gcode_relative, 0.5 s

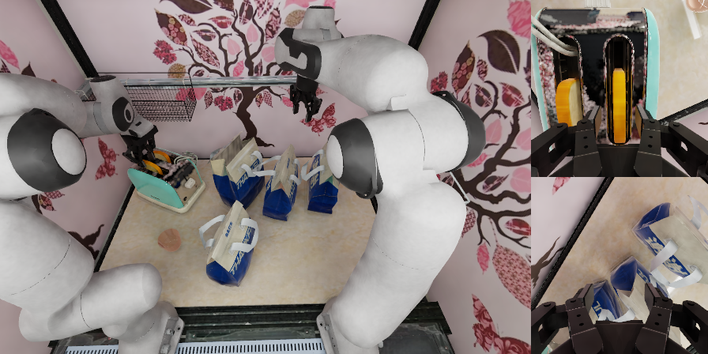R 604 -201 370, -2 5 -100, -82 -58 -1, 58. L 531 406 226, -2 0 -100, -90 43 2, 40. Camera -133 -54 881, 65 -1 -76, -2 -100 -1

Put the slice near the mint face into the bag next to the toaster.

T1 G91 G1 X0.0 Y0.0 Z0.0 A0.0 B0.0 C0.0 S57.6
T2 G91 G1 X0.1 Y0.1 Z-9.9 A0.2 B0.0 C1.1 S40.0
